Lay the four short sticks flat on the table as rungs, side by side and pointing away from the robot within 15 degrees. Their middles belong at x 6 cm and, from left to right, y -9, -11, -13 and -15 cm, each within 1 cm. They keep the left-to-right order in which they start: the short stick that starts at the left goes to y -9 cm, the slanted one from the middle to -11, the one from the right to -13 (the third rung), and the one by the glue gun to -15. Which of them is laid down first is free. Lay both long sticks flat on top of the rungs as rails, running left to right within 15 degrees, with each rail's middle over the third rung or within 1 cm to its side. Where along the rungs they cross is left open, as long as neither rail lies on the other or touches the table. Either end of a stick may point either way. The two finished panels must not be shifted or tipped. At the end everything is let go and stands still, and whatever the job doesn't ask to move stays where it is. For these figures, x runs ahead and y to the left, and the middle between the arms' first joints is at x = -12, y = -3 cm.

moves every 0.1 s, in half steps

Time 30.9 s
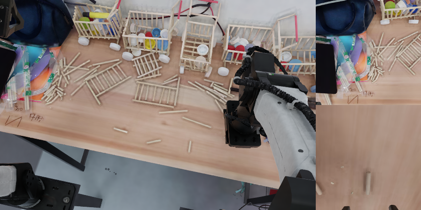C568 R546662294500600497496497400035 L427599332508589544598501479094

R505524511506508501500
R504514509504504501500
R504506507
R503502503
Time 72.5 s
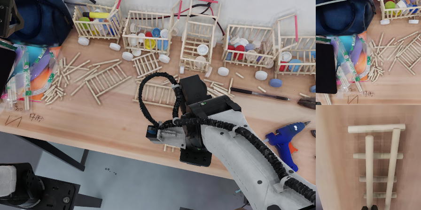C568 R522667286501600499520501598004 L427599332508589544598501479094

R494498499502502500509
R496498501502502500505
hold
hold
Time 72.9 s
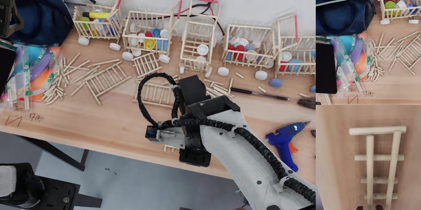C568 R522667286501600499520501598012 L427599332508589544598501479094

hold
R496498501
R496450501
R496402501
R498376500
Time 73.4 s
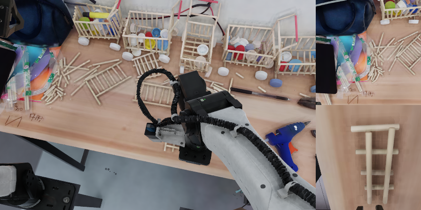C568 R521661287500600500521500598012 L427599332508589544598501479094

R500372498
R507410480496500499540
R511438470489500498540
R512464472491500498540
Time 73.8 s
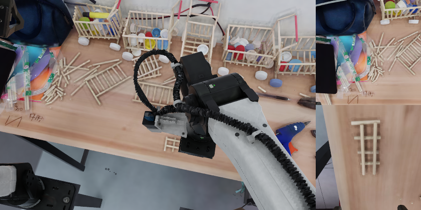C568 R521649288500600501521499598055 L427599332508589544598501479094

R510472481496498499540
R508490490500498500533
R507502494502498501514
R507516496
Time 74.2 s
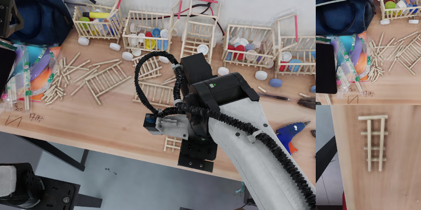C568 R522649286501600498521502598093 L427599332508589544598501479094

R505528497
R503518503507498502500
R500504510507498502500
R499494513509498502500
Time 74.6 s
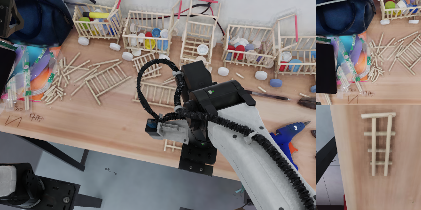C568 R522653285501600497521502598093 L427599332508589544598501479094

R500492508507498502500
R501494506
R501492504
R501492504
R503492503
R503492503
R503494503
R501494504
R501492504
R502492501
R502492501
R502492501
R502492501
R502492501
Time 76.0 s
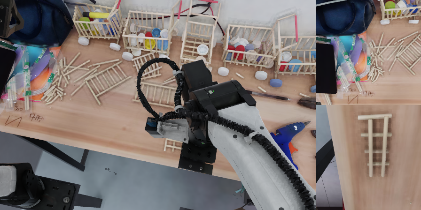C568 R522653285501600499521501598093 L427599332508589544598501479094

R500494502
R500494502
hold
hold
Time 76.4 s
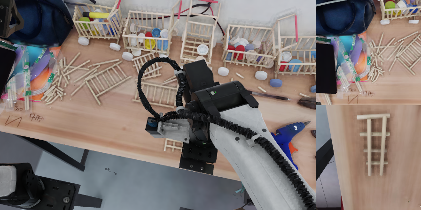C568 R522653286500600500521500598093 L427599332508589544598501479094

hold
hold
hold
hold
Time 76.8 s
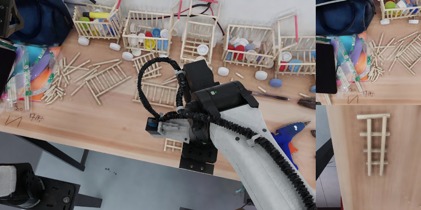C568 R522653286500600500521500598093 L427599332508589544598501479094

done
